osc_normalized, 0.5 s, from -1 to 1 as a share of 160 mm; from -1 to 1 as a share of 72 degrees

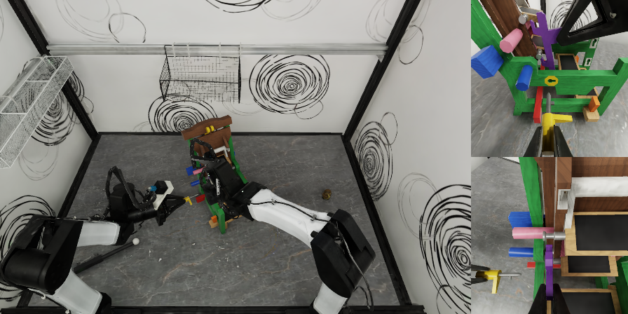R 366 9 174, 67 37 -64, 47 -88 -1, 5. L 334 118 118, 46 -85 -26, -88 -48 -1, 13. Camera -125 -53 897, 64 -1 -77, -1 -100 1

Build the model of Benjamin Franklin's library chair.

[0.036, 0.020, 0.005, -0.027, 0.052, -0.002, 1.00, 0.000, 0.000, 0.000, 0.000, 0.000, 0.000, 1.00]
